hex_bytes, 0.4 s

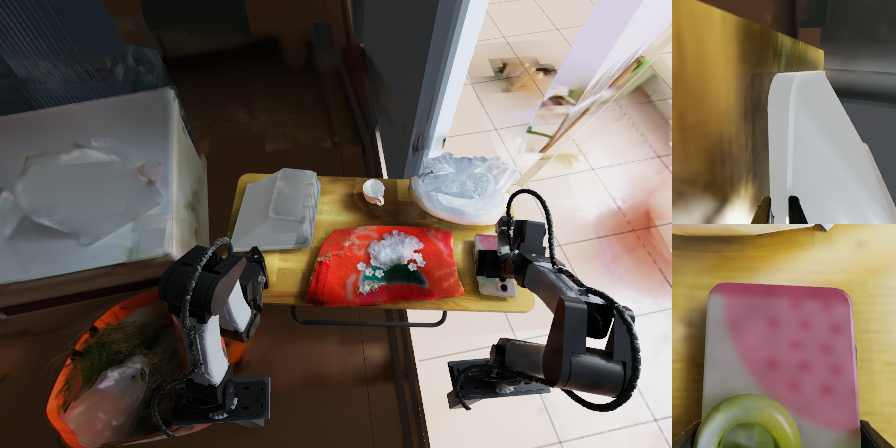R 384 941 440, 2 88 48, 100 1 -5, 83. L -231 946 479, -9 35 93, -3 -94 35, 11. Camera 968, -2 86 51, 100 2 0

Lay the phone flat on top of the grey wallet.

7FA80180180080080059D80080080080F7ED80FFFF
